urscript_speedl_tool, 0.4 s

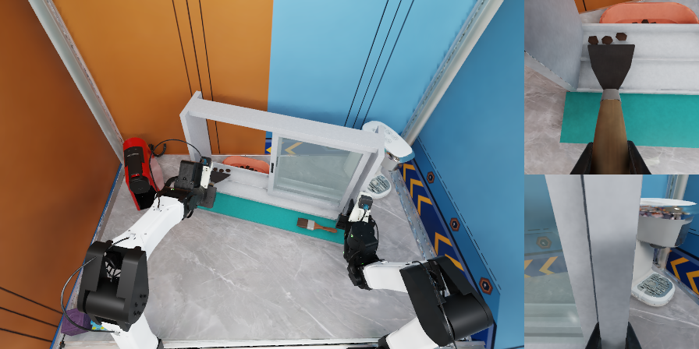R 320 740 474, 24 10 97, 97 0 -24, 17. L -161 763 522, 12 77 63, 97 3 -23, 27. Camera 901, 3 78 62, 100 -3 0

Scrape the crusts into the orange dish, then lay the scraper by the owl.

speedl(in_tool([0.000, 0.000, 0.000, 0.00, 0.00, 0.00]), a=5) # right
rq_move(255) # right
speedl(in_tool([-0.031, -0.030, 0.026, 0.00, 0.02, -0.02]), a=5) # left
rq_move(255) # left
